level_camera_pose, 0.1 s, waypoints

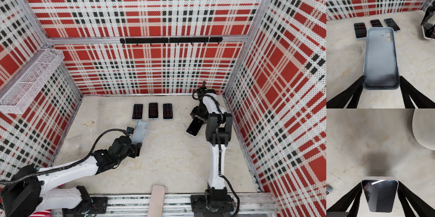R 237 836 591, 0 100 0, 84 0 -55, 71. L -158 770 394, 29 62 73, 94 -6 -33, 74. Camera 881, 0 77 64, 100 0 0
R559709398500600500584500445071 L461692348529562573594494467074

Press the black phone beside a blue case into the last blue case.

R559706396500600501583501445060 L484692354527564572595493470070
